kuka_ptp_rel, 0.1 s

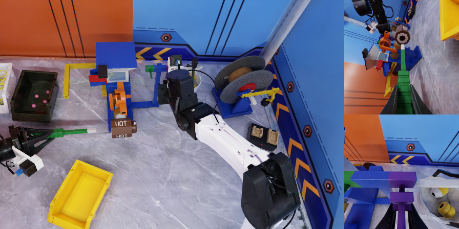R joints 24 106 79 -3 16 10, 512 -126 185, 87 8 -49, 8 -100 0, 20. L joints 16 100 41 21 78 108, 359 234 123, 42 -90 -14, -36 -3 -93, 20. Camera 6 2 847, 50 -16 -85, -9 -99 14

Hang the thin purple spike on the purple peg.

R: PTP_REL {A1 -0.01, A2 0.02, A3 0.00, A4 0.05, A5 -0.01, A6 0.00}
R: GRIP(10.1)
L: GRIP(7.2)
